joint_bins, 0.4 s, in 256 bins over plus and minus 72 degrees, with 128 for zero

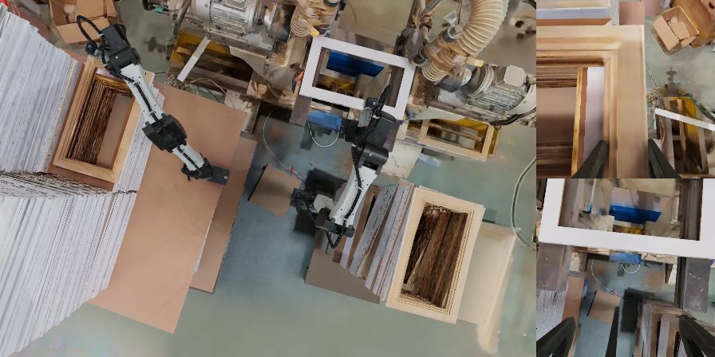R joints -5 77 94 -76 -5 -12, 300 -258 319, 52 4 -85, 14 -99 4, 94. L joints 44 111 112 -65 -24 -39, 277 615 237, 0 57 -82, 100 0 -1, 37. Camera 5 10 1349, 3 -2 -100, 28 -96 3

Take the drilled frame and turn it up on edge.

151 125 115 160 129 118 255 125 135 163 98 120 128 0
